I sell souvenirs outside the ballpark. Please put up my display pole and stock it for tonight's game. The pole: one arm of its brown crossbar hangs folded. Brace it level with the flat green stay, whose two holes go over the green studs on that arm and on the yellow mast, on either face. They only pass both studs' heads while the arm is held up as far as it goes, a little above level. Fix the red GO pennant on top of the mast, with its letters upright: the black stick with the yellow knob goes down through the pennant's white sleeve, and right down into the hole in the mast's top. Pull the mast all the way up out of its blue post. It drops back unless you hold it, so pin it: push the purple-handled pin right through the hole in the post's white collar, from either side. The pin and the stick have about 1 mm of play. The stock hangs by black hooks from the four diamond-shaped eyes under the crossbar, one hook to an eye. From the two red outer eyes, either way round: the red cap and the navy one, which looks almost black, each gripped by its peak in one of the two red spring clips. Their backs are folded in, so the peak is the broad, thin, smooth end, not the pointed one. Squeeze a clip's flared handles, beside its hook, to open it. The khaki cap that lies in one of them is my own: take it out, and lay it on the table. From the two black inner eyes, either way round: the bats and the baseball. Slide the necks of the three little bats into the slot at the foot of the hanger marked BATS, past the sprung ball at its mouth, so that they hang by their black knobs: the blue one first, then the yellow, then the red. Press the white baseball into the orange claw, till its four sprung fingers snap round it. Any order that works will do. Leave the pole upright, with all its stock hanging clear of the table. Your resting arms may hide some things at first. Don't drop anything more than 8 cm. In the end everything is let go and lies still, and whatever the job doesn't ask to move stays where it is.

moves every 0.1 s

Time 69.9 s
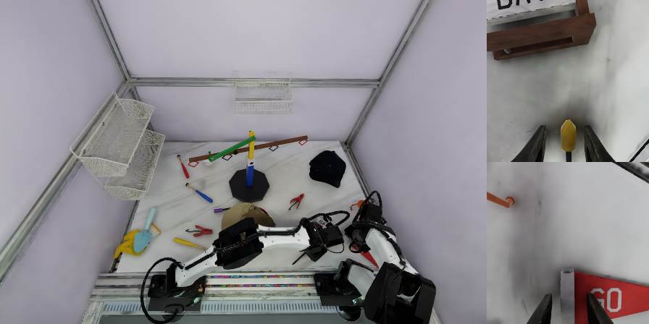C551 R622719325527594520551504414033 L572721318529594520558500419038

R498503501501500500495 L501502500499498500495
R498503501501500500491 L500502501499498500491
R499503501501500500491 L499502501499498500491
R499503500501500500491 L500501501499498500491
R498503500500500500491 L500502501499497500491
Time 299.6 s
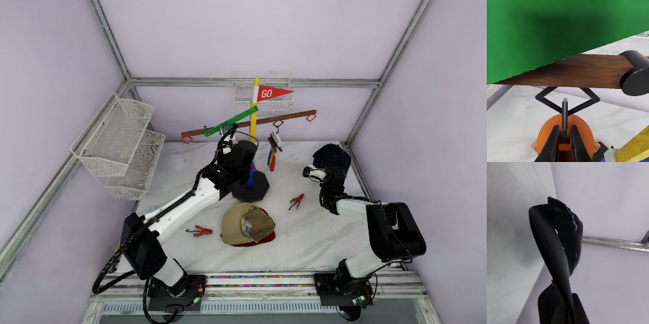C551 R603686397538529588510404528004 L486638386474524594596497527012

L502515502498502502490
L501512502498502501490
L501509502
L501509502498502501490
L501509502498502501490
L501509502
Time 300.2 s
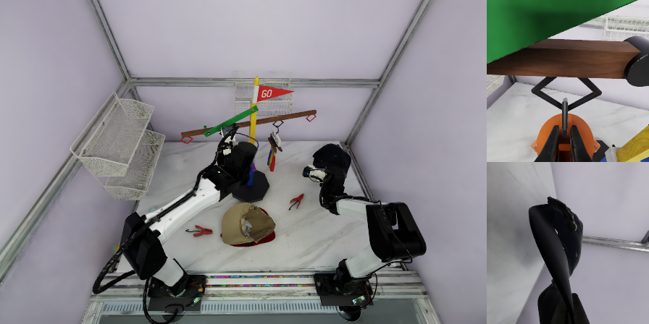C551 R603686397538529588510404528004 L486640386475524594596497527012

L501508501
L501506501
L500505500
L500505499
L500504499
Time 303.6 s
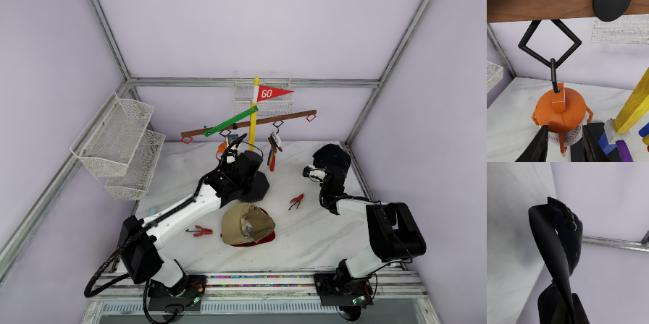C551 R603685397538529588510404528004 L490644378477530593597505522034

L497476490508495493500
L499475490508496493500
L500475491508496492500
L499474492509496492500
L499473492509496492500
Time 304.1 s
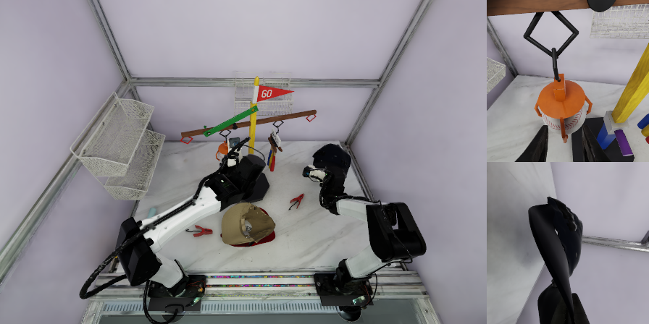C551 R603685397538529588510404528004 L491644375478530593597507522034

L499472493509496492500
L498473496509496491500
L498473499509495491500
L497473500509495491500
L498472500510495491500
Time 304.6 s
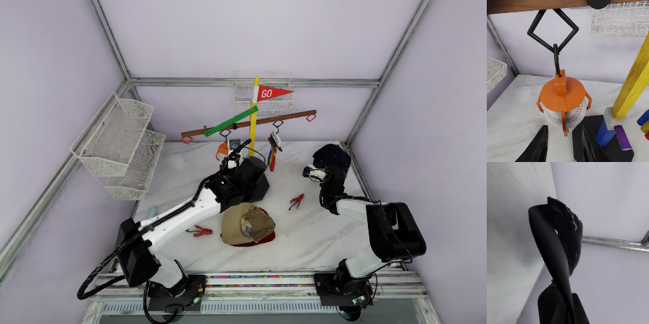C551 R603685397538529588510404528004 L491644373477531592597507522034

L499472501510496491500
L499472501510496491500
L499474502509497491500
L499479501507498493500
L500488501504499495500
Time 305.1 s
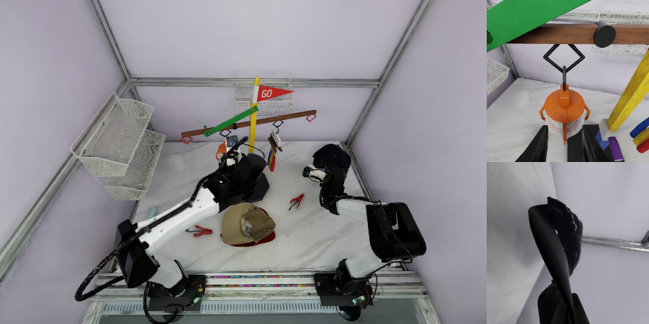C551 R603685397538529588510404528004 L490638373476525594597499525034

L500496501
L501501501
L501503500
L501503500
L501503500
L501503500
L501503500
L501503500
L501503500
L501503500
L501503500
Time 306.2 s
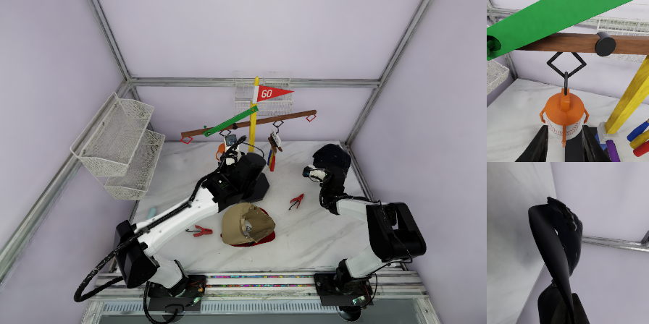C551 R603685397538529588510404528004 L490637373476524594597497526034

L501502501
L501502501
L501502501
hold
hold
L504511490498506505500
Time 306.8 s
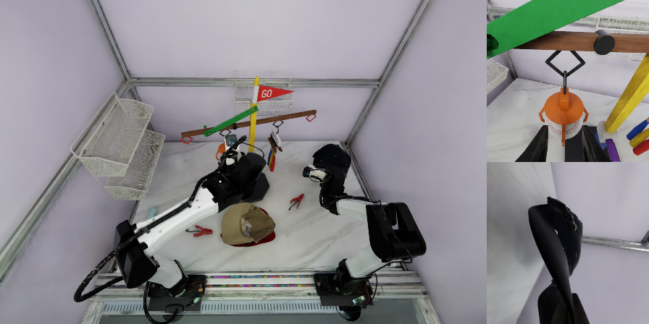C551 R603685397538529588510404528004 L490637373477525594597497525034

L508522480496511510500
L508523478496512510500
L504519473496514511500
L500516470497516512500
L499512475498513510500
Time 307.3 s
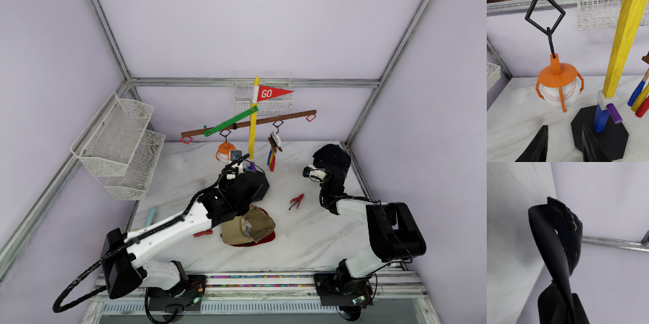C551 R603685397538529588510404528004 L492647363489529595599512508034

L498515474497514511500
L499519474495514513500
L498523474495513513500
L498523471494514515500
L496525468493516517500
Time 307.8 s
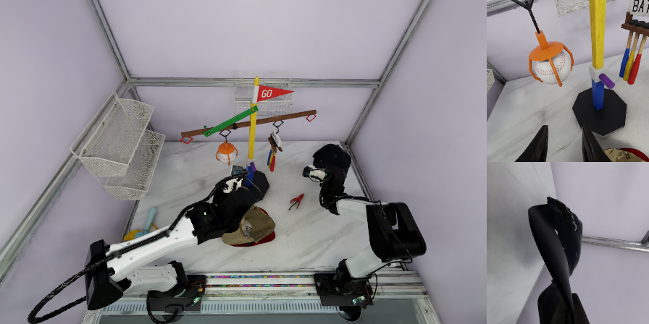C551 R603685397538529588510404528004 L492652352501534594597524490034

L496522474494513514500
L495523472494514515500
L496526469494516517500
L497524474495513515500
L495525472494514516500
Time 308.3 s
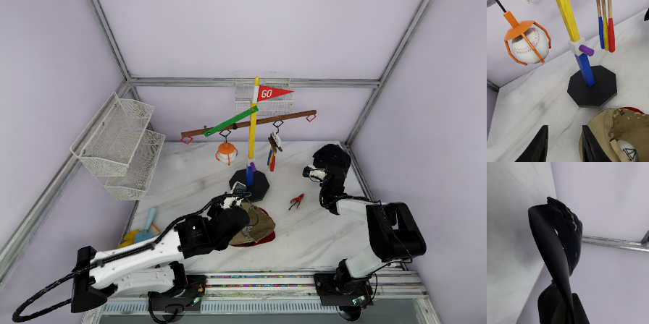C551 R603685397538529588510404528004 L491659341513541590588536470034

L494527470494516517500
L493532463492519520500
L492533460492521521500
L492533460491520520500
L491535460491520520500
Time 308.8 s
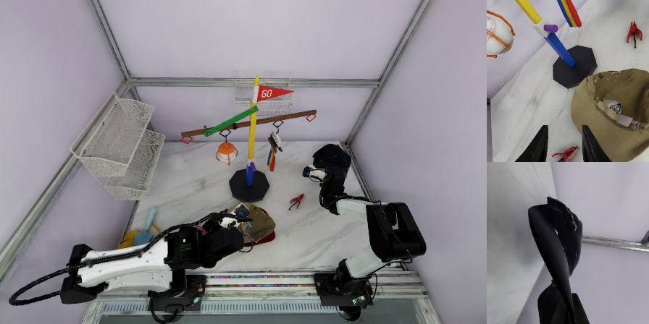C551 R603685397538529588510404528004 L491667326527552581569548446034

L490535461491519520500
L489535461492518519500
L490535462493517519500
L491534464493516518500
L491526476495510514500
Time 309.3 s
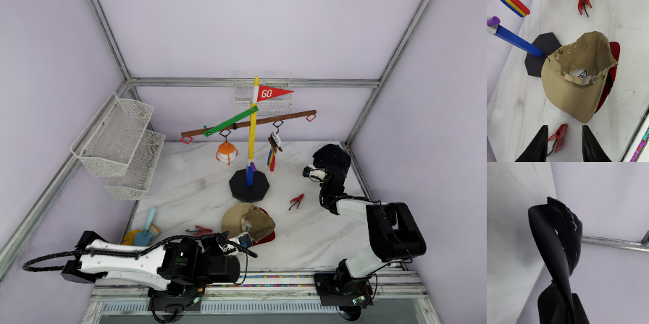C551 R603685397538529588510404528004 L491676311536565567541553426034

L491522480496509512500
L493520481497508511500
L494519480497509510500
L494518484498507509500
L496516495499504506500
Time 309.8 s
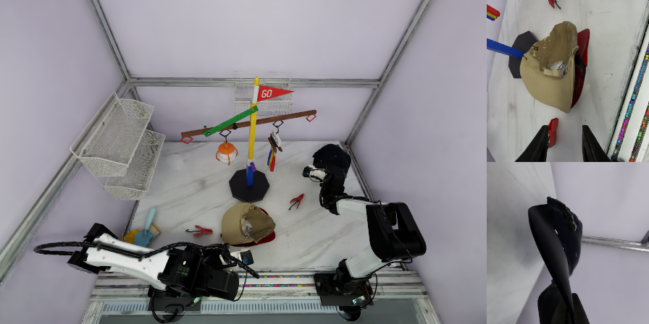C551 R603685397538529588510404528004 L491681303537572559526553419034

L498515502500502504500
L500514505
L503512506
L505511506501502501500
L505510506
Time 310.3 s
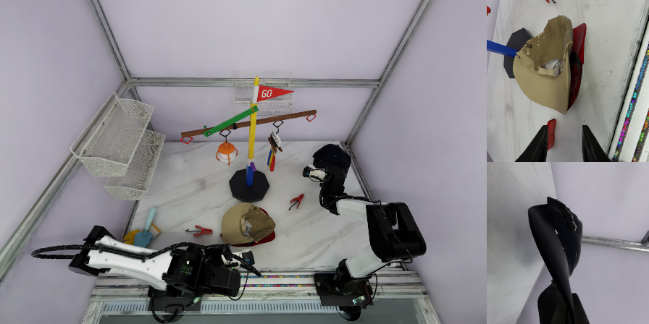C551 R603685397538529588510404528004 L491685304536573558524553419034

L505509505502503500500
L503507504
L502506502
L500504502
L499504502
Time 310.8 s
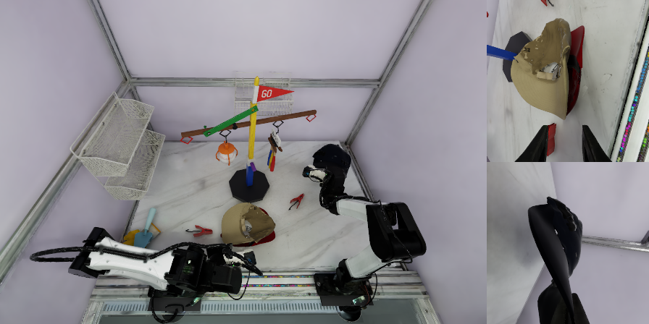C551 R603685397538529588510404528004 L493686304538572558522554419034

L498504502
L498504502
L498503502
L499502502
hold
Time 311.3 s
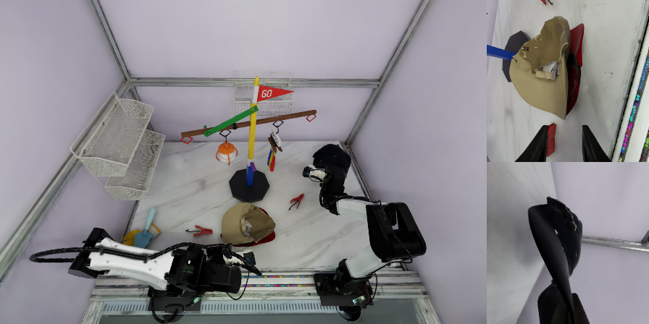C551 R603685397538529588510404528004 L492687305537572558521554419034

hold
hold
hold
L510508508502501499500
L520516515505503498500
L522516515505504498500
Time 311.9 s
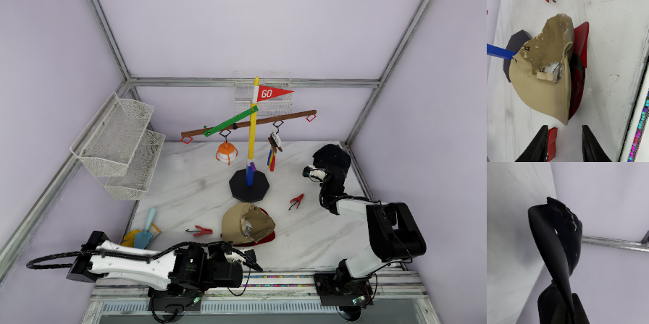C551 R603685397538529588510404528004 L493691308536571561522557421034

L523517515504505498500
L523519516504504498500
L518522518502503499500
L516521516501503499500
L513512511500502498500
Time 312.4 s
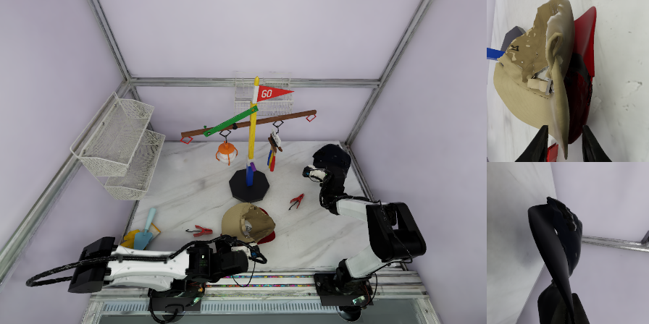C551 R603685397538529588510404528004 L496701316533570563520560423034

L510509506499501499500
L508503502499501498500
L505500500
L504499499499501498493
L503499499499501498493
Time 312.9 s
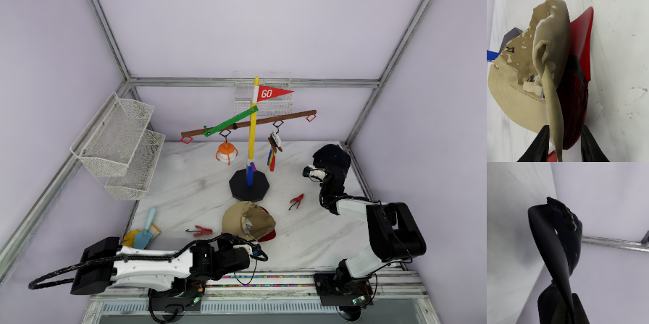C551 R603685397538529588510404528004 L498702317534570563520560423030

L503499499499501498486
L503499499499501498486
L503499499499501498487
L503499499499501498490
L503500499499501499492
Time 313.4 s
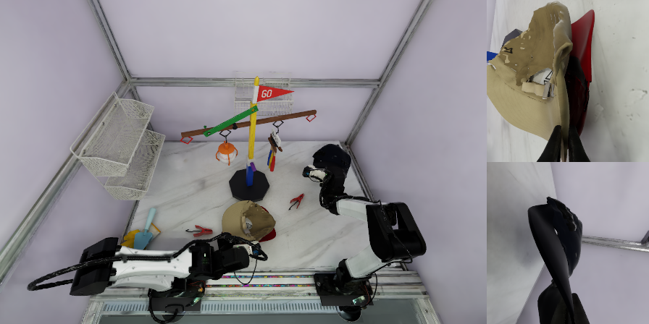C551 R603685397538529588510404528004 L498702318535569563521560423008

L502500498499501499494
L501502497499501501495
L499503497499501502495
L499503497499501502495
L496501498499501504494
L494498498499500505494
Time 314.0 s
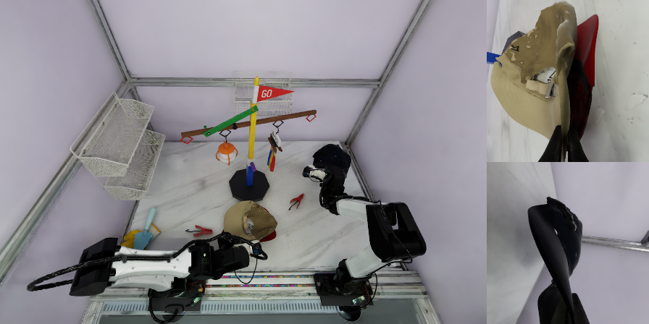C551 R603685397538529588510404528004 L499701318536568563522560423007

L490482497499500507494
L487468497498500508494
L494455498499500503495
L502448500501500498514
L504460502502499496495
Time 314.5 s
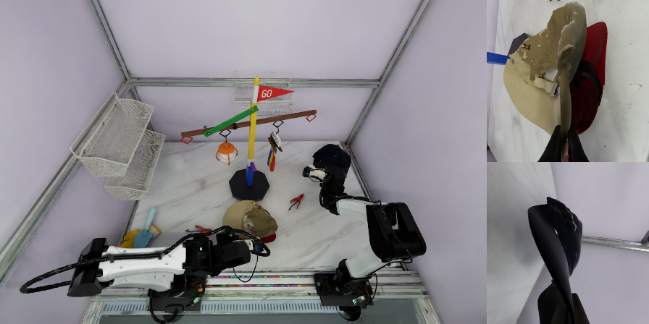C551 R603685397538529588510404528004 L498689317534572561518558421006

L503474502502499496494
L498489502502499498495
L498492502
L500500500500500500500
L500500500
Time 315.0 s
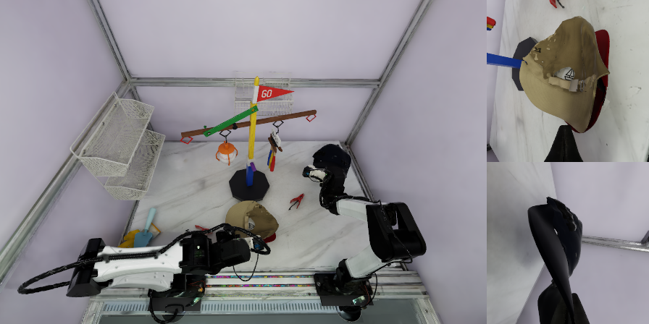C551 R603685397538529588510404528004 L498687317535571561519558421000

hold
hold
hold
hold
L498506495505501498515
L496512490509502497515
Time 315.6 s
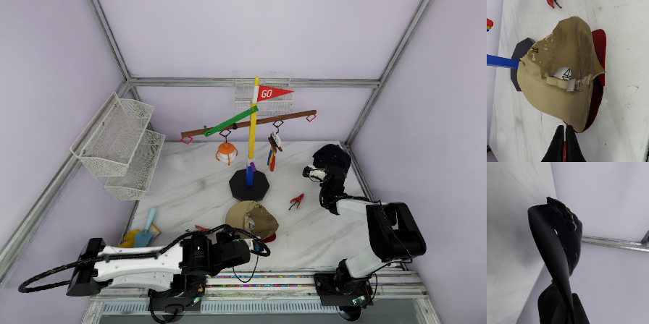C551 R603685397538529588510404528004 L498689315536571560516559421009

L496511492509501496512
L497507498508498495510
L500503503507497493510
L500505502506497494505
L501502502505498494500
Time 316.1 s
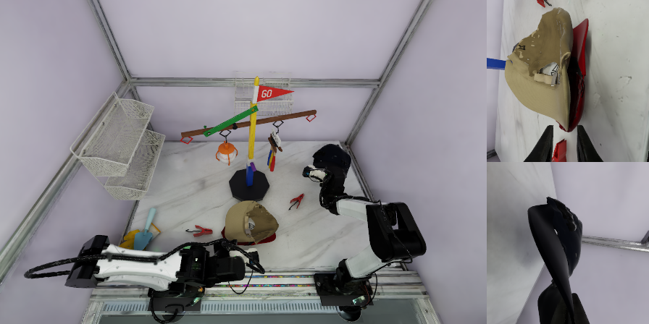C551 R603685397538529588510404528004 L496695312538567563511565425024

L503500505504497495500
L504500508503497495500
L504502509502497496500
L503503509501498498500
L504504509
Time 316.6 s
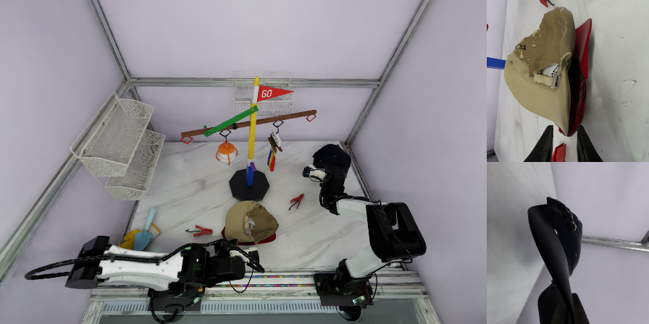C551 R603685397538529588510404528004 L496697314538566565514565426024

L504504506
L504503503
L503501502
L503500502
L502500502
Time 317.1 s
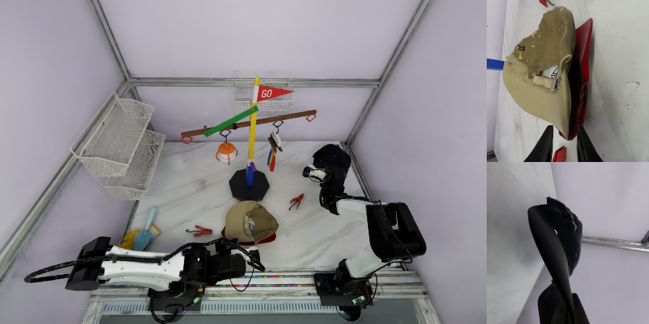C551 R603685397538529588510404528004 L497697314539565565514566426024

L501500502
hold
hold
hold
hold
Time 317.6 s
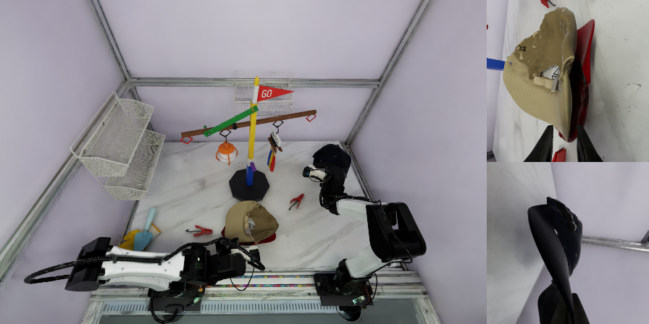C551 R603685397538529588510404528004 L497697315539565565515566426024

hold
hold
L505502503500501499500
L510503506501502498500
L512506509
L512508510
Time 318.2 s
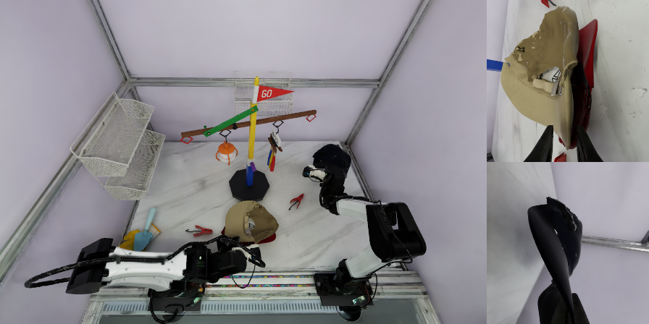C551 R603685397538529588510404528004 L498699317539565566515566426024

L511508510
L511507509
L508506507500501500500
L506505505
L504504502
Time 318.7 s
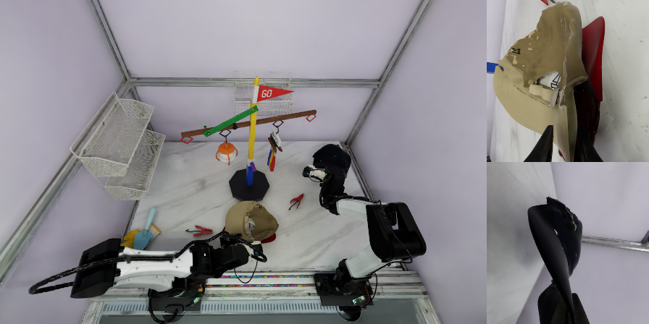C551 R603685397538529588510404528004 L500702321539564566515566426024

L502503501
L501502499499501501491
L500502499499500501491
L500502499499500501486
L500502499500500501488
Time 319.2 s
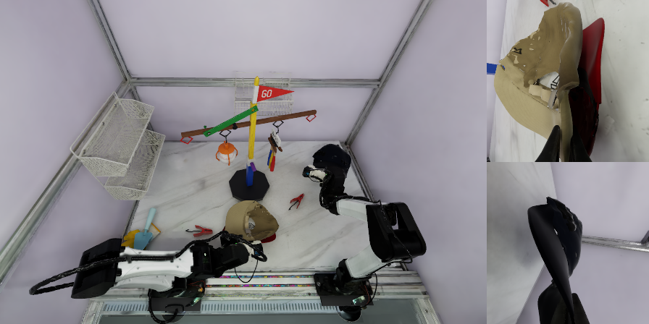C551 R603685397538529588510404528004 L501702321539563567516567427010

L500502499500500501491
L499505496498502502493
L499509494496503504494
L499509493495503504495
L499509493495503504495
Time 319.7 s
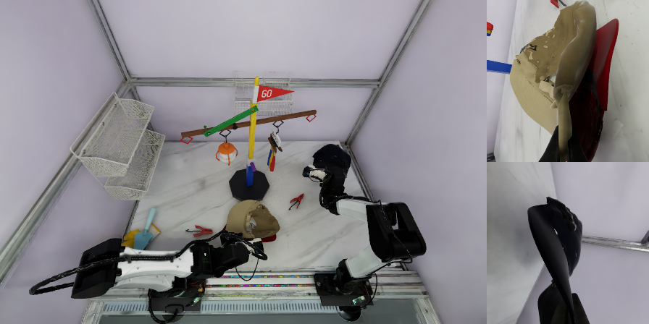C551 R603685397538529588510404528004 L501700323539561569519568429006

L498504493496503504495
L496500494496502504495
L493488494496502505495
L490478495496501506495
L490467497498500505495
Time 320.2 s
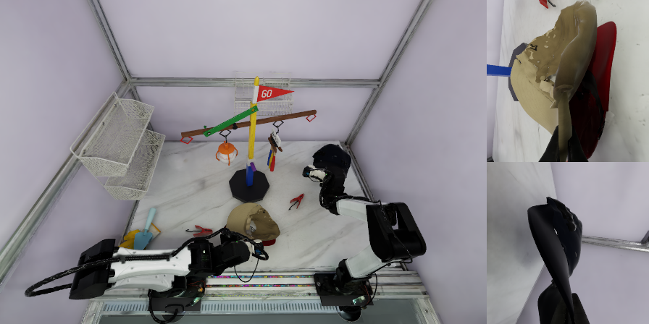C551 R603685397538529588510404528004 L500698319538568562511564424006

L491457502502498502495
L498450507505496497495
L506444511508495492495
L509452513509494490495
L508462514509494490495
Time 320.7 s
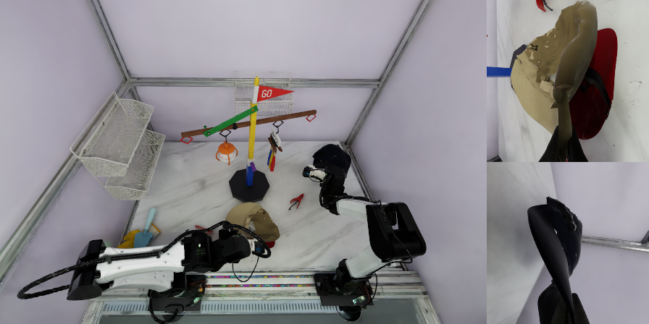C551 R603685397538529588510404528004 L499689317536573558505560420006

L505472514509494491495
L505474514509494491495
L507472515510494489495
L508471515510493489495
L508472515510494489495
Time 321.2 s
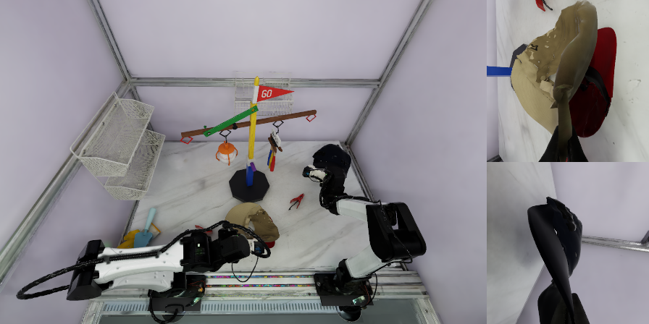C551 R603685397538529588510404528004 L499687318537573558506560421006

L507475514510494490495
L504482512508495493495
L502489509506496496495
L501494506503497498495
L500498503
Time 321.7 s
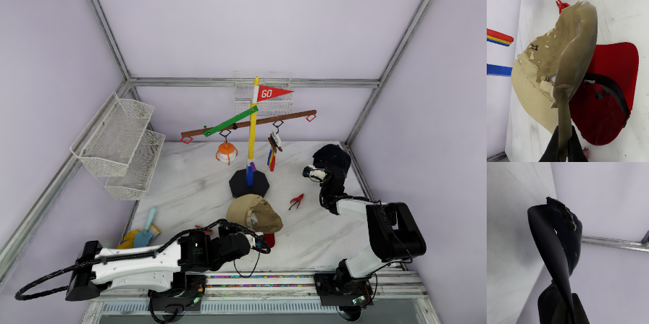C551 R603685397538529588510404528004 L501682321539565565515566426006

hold
hold
L500502499
L500502499
L500502499
L499502499
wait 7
L486505504501499503495
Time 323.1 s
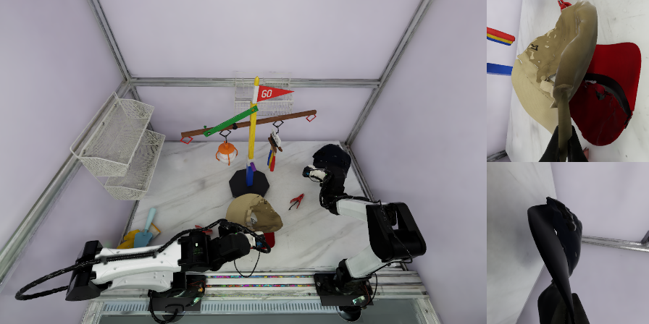C551 R603685397538529588510404528004 L500682321539565566515566426006

L472508509501497504495
L460512512502496506495
L463516510502497508495
L463517510502499509495
L463515512501499507495
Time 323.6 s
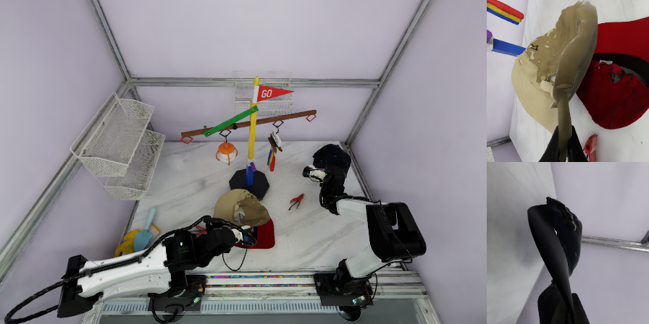C551 R603685397538529588510404528004 L488682326533563570521568430006

L458514514502498506495
L460508516503499503495
L464506517504501502495
L471504518505503501495
L476502517506504501495
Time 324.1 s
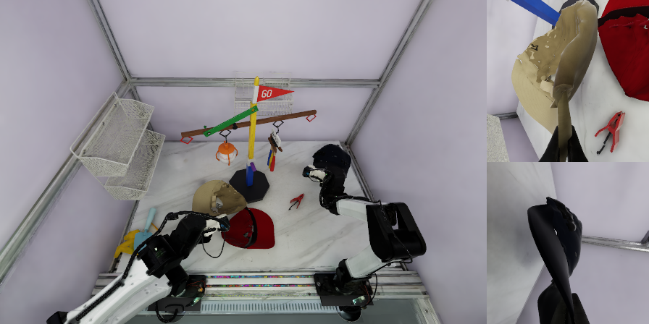C551 R603685397538529588510404528004 L468682335523559578531571437006

L479500517507505500495
L478497519508505500495
L486497516508506500495
L488496518508506500495
L488496521508504500495
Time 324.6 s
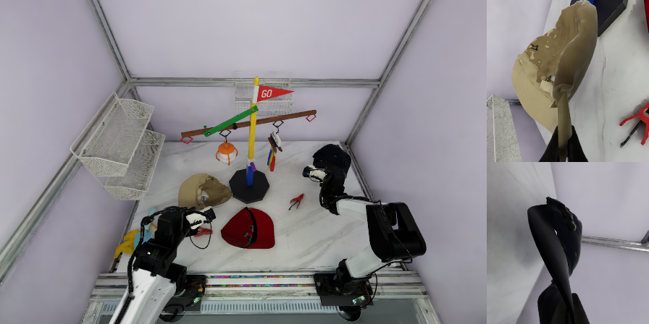C551 R603685397538529588510404528004 L454682341516554582536574444006

L479496526509499500495
L484498523507500501495
L486499526507501501495
L486497532508500501495
L481497538509497500495
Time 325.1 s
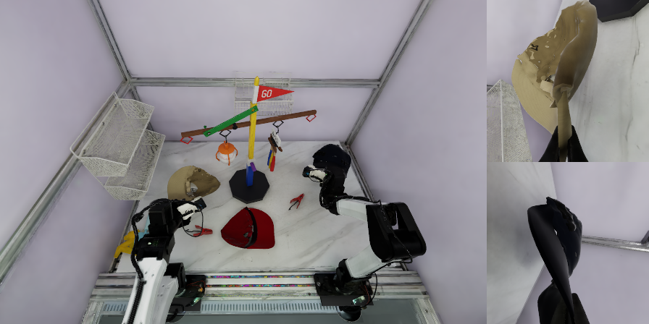C551 R603685397538529588510404528004 L444682351507552585542576450006

L486496531509498501495
L494492535510500500495
L501489541511500500495
L503487548511499500495
L502485538510499499495
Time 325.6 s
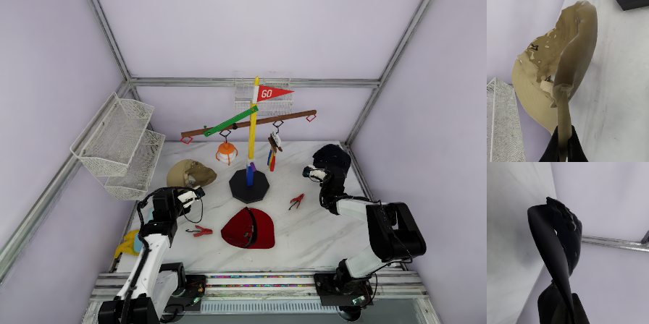C551 R603685397538529588510404528004 L441687363504553585544575451006

L503481539511499499495
L505480542512499500495
L509489550509500500495
L508492539507500499495
L507492538507500499495
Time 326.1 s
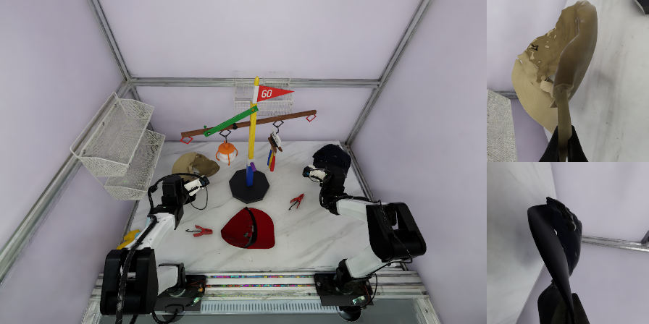C551 R603685397538529588510404528004 L443690377503553585545575452006

L507491541508500499495
L510495548507501499495
L509496537506501499495
L508495537506501499495
L509495540506501499495
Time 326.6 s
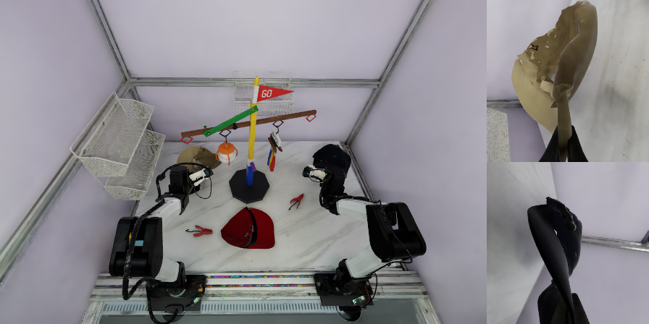C551 R603685397538529588510404528004 L445692391503553585545575452006

L511498547505501499495
L510499536504501499495
L509500535504501500495
L509500537504501500495
L511503545504501499495
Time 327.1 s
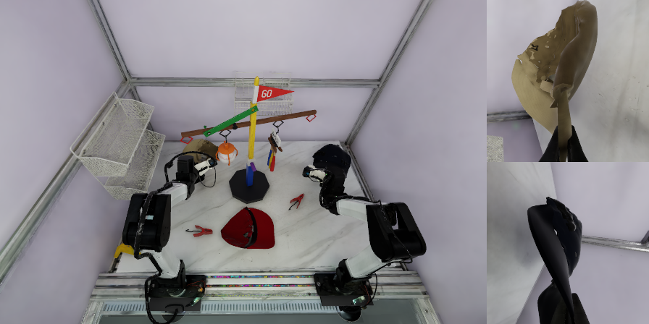C551 R603685397538529588510404528004 L448695406503553585545575452006

L509502533504501499495
L508511523504501499495
L506517517504502499495
L506515515504502499495
L505516509503501499495
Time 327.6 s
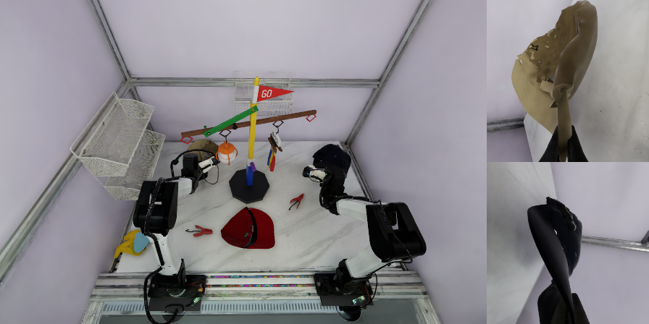C551 R603685397538529588510404528004 L449703413503554584545574450006

L504510505504501499495
L504509503505501499495
L504513500503502500495
L504517497
L504517496
